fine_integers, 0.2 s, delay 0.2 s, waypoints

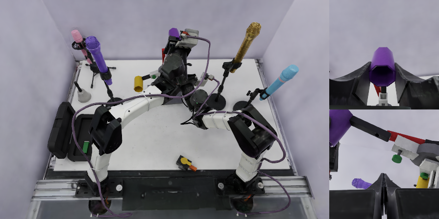R 423 -11 296, 90 35 27, 25 9 -96, 0. L 481 -30 417, 97 -1 25, 5 -98 -22, 41. Camera -157 12 948, 51 1 -86, -1 -100 -1
42300,-1141,29593,-11360,7649,-10219,0,48103,-2986,41675,-18182,2121,-23395,4081

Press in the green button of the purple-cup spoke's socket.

42432,-856,28833,-11496,7773,-10114,0,47938,-2802,41986,-18160,2098,-23411,0
